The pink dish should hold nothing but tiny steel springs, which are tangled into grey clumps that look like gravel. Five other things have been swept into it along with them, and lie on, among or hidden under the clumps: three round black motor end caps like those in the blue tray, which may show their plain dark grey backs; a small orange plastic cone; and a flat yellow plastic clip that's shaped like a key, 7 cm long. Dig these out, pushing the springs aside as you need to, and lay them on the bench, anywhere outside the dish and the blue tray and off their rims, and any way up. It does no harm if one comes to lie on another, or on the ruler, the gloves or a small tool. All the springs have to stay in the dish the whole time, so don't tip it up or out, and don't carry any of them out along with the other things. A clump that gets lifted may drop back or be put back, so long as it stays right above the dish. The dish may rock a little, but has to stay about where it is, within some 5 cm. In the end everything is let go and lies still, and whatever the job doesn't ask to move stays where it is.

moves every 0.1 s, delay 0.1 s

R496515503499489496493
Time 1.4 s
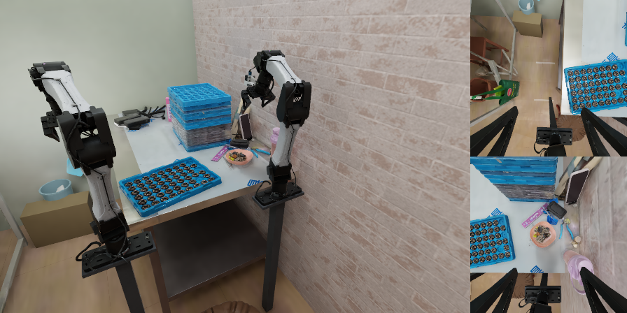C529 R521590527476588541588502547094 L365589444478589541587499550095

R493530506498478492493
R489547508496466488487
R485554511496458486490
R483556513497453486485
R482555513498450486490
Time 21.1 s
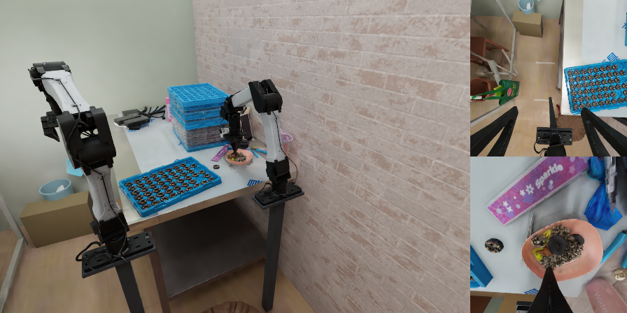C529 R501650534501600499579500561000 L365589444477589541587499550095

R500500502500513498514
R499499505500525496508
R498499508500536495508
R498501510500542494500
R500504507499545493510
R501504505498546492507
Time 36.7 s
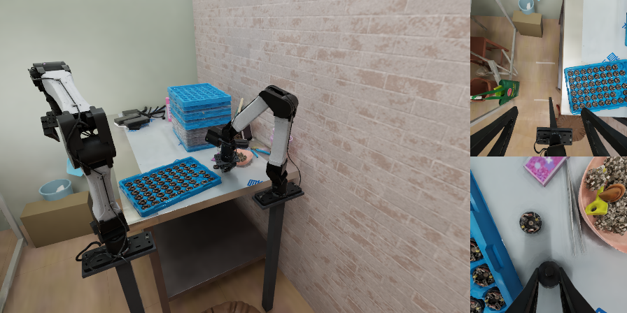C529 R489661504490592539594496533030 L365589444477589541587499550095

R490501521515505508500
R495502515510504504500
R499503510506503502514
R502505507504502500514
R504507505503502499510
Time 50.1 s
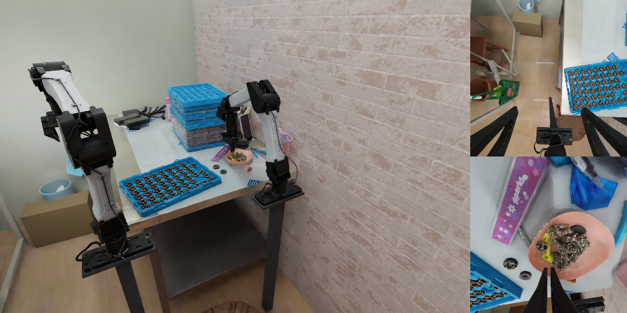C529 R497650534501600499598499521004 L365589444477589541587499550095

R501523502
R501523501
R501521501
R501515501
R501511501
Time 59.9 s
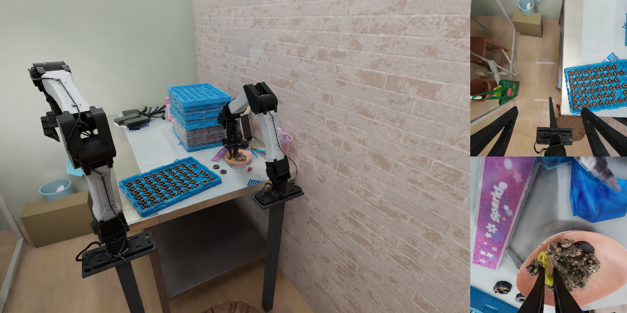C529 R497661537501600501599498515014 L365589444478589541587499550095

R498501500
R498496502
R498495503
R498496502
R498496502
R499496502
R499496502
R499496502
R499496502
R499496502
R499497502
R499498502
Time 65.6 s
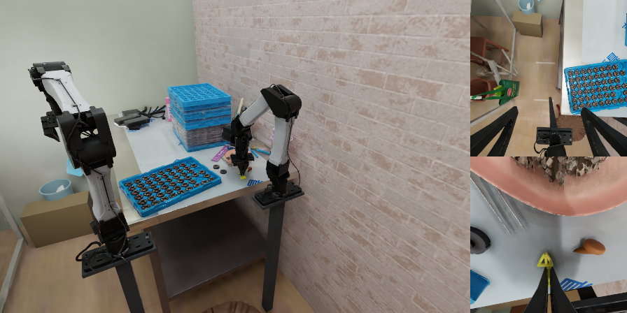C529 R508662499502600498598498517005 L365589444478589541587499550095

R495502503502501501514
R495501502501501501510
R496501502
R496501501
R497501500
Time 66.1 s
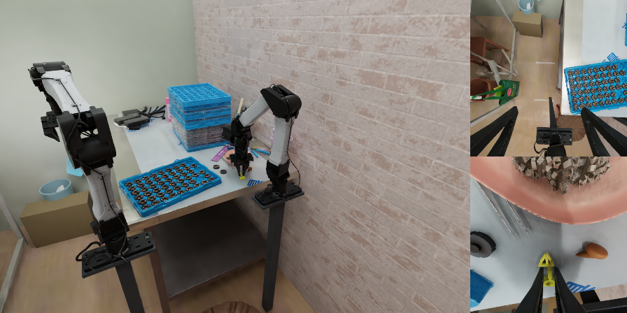C529 R507663499501600500599499517018 L365589444478589541587499550095

R498501500
hold
hold
hold
R500487500
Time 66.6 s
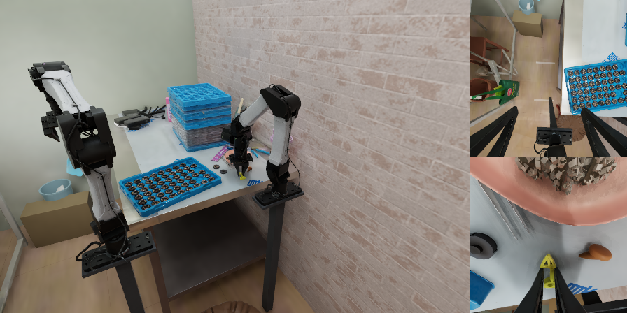C529 R507663499500600500599500516018 L365589444478589541587499550095

R500474500
R500459510500502500500
R500448520501504501500
R503460538500508500496
R508477549499511499500
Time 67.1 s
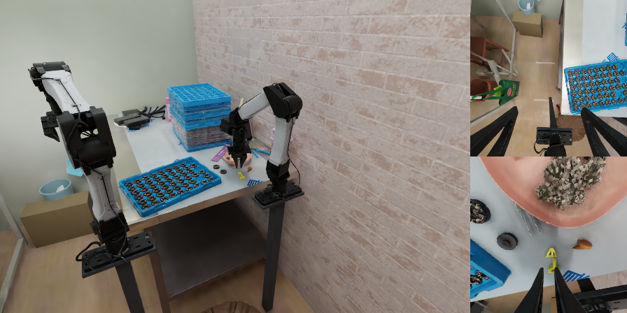C529 R504652505498600502599501513017 L365589444478589541587499550095

R510493555497512497493
R509500557496511497495
R506498560498511498494
R505496562499511499500
R505496557500511500495
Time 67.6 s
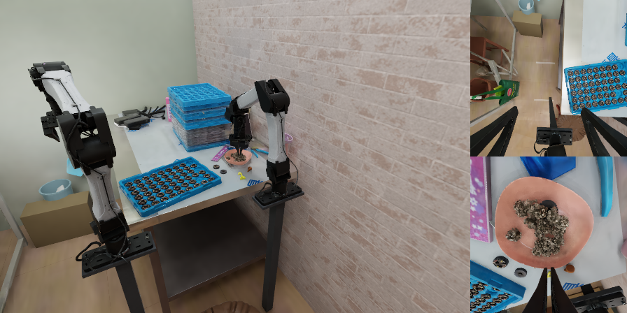C529 R506650530500600501600500494005 L365589444478589541587499550095

R506497551499511499500
R507497536498508499500
R506497525498507499500
R507497510497504499500
R506498502497503499500
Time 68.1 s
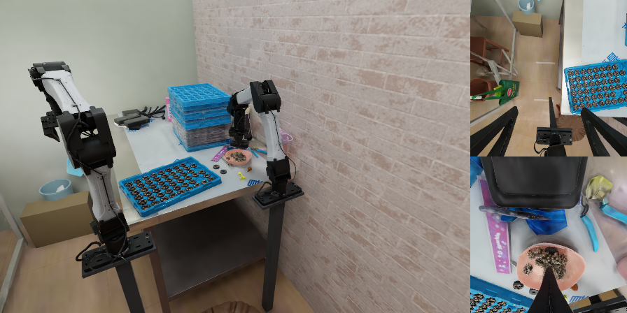C529 R506650548499600502598501483000 L365589444478589541587499550095

R506498499498502499500
R506499499
R505499500
R505499500
R504499500
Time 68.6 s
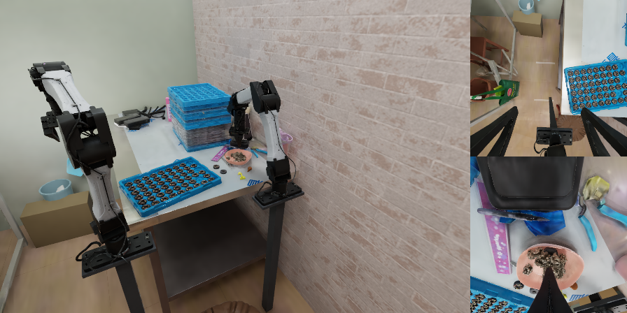C529 R506649548500600501598500481000 L365589444478589541587499550095

R503499501
hold
hold
hold
hold
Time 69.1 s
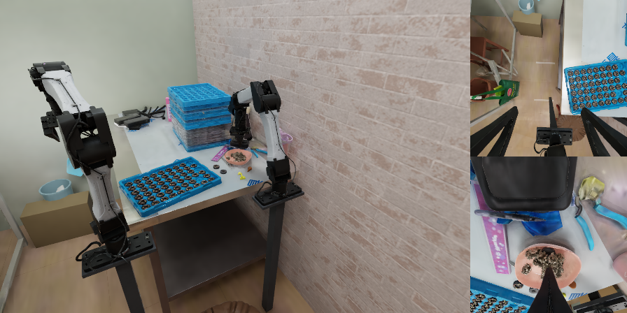C529 R507649548500600500598500480000 L365589444478589541587499550095

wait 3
R500502501500493500500
R500505501500486500500
R501507502500480500500
R501508502500476500500
R501512502501481500500
R500516502501487500500
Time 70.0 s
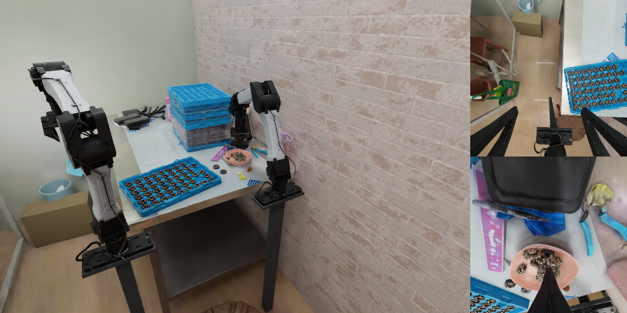C529 R508650549500600499600499496000 L365589444478589541587499550095

R500520500500493500500
R501523499500496500500
R501522499500497500500
R500520500
R500515501
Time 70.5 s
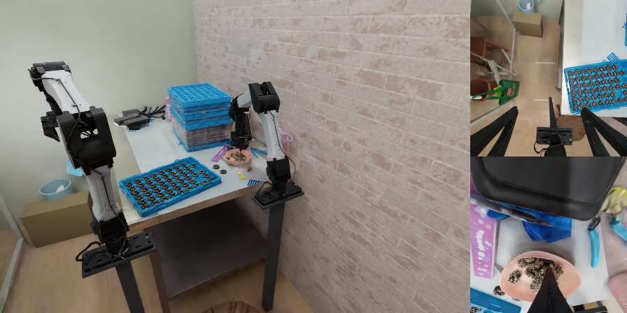C529 R508656549501600499600499503000 L365589444478589541587499550095

R500512500
R500508499
R501507498
R500506494
R499506489
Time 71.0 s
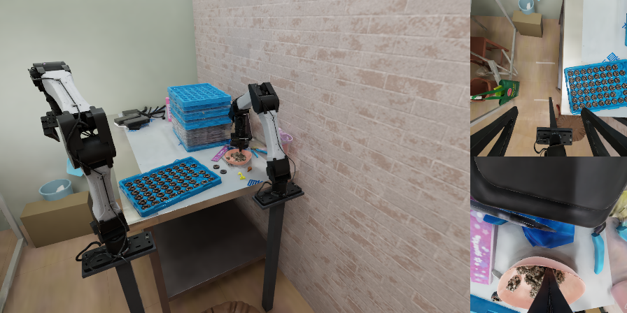C529 R507658549500600500600500503000 L365589444478589541587499550095

R498504486500498500507
R496499487501499500507
R495496492502499501517
R494496492501499501514
R493497492500499502508
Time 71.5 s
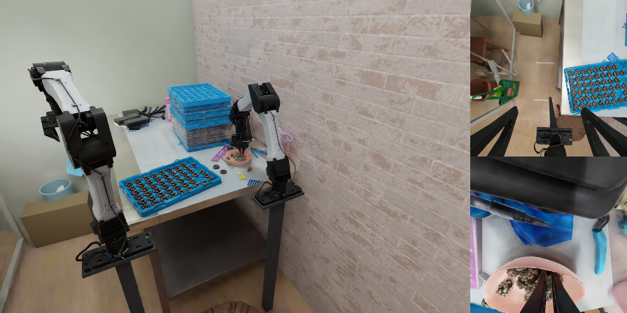C529 R509660547503600500600497503013 L365589444478589541587499550095

R493497493
R492497493
R492497493
R493497493500499502515
R495498495500499502515
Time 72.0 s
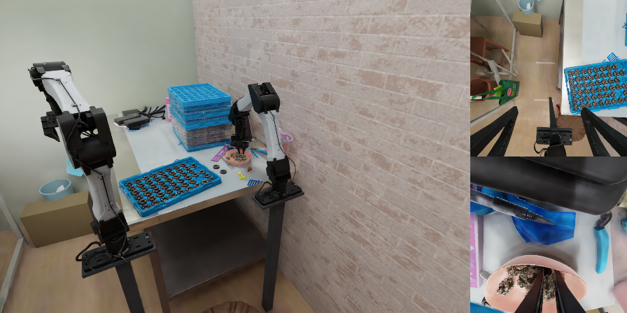C529 R508660546502600500600498504020 L365589444478589541587499550095

R497498498500500502508
R499498501
R500498502
R500498502
R500498502501500500515
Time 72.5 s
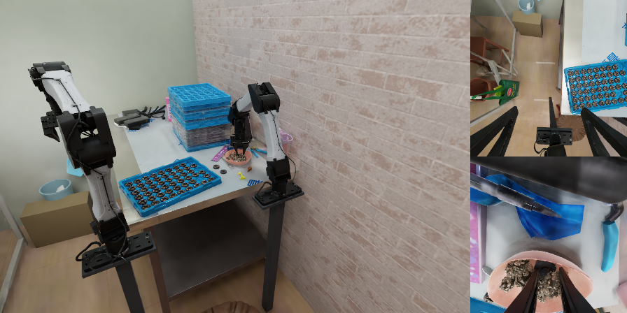C529 R507660545501600499600499504031 L365589444478589541587499550095

R500498502501500500515
R501498502501500500508
R501498502
R501498502
R501498502
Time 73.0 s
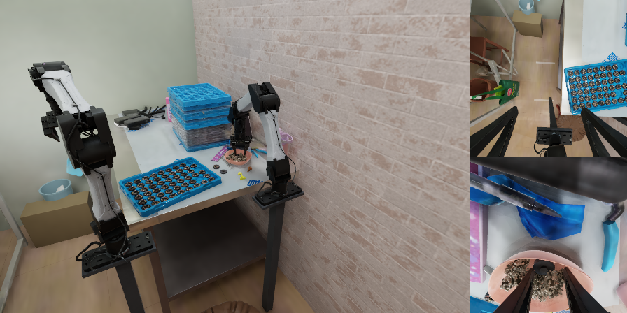C529 R507660545500600499600500504045 L365589444478589541587499550095

R501499502
R501499502
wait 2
R499500502500494500500
R496500503500487500500
R494500503500481500500
R492500504500478500500
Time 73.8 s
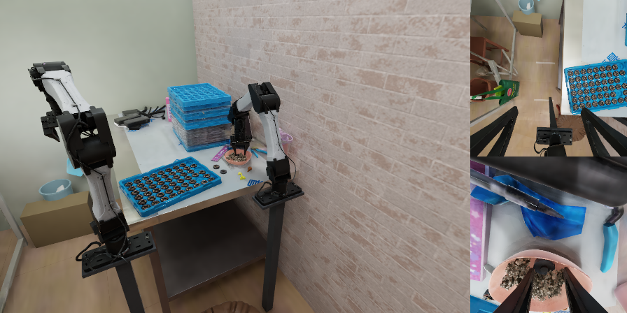C529 R507660545500600500600500509045 L365589444478589541587499550095

R493501503500483499500
R495502501499488499500
R497508499499493499494
R499512499498495499494
R499514499498497499494
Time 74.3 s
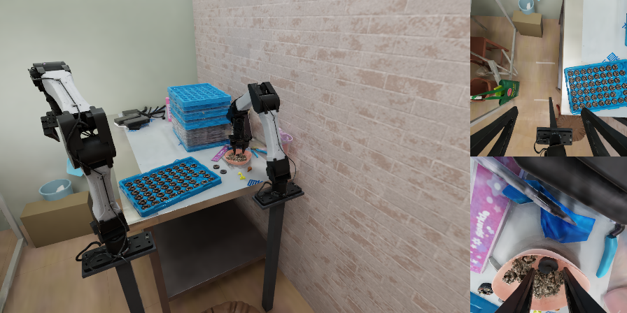C529 R505659546499600502597501524042 L365589444478589541587499550095

R499516498498497498500
R500516497497498498500
R501516496497498498500
R501516495496498498500
R501516494496498497500
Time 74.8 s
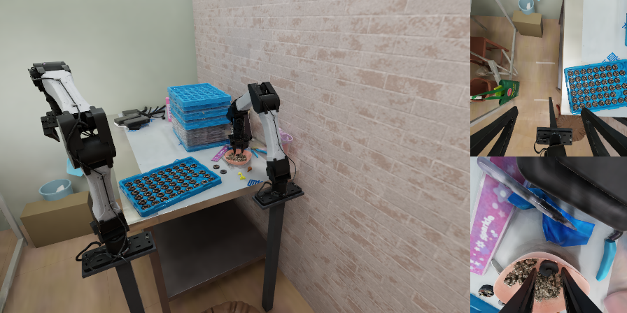C529 R505659547498600504597501524038 L365589444478589541587499550095

R501515494496498497494
R501515494496498497494
R502513495496498498488
R502509496498498498488
R501505498499499499488
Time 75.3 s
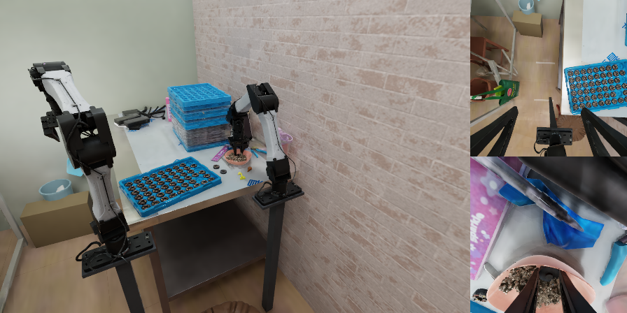C529 R505661546499600501597500525030 L365589444478589541587499550095

R501505498499499499494
R501505498499499499494
R501496498499499499494
R501488498499499499504
R501472496
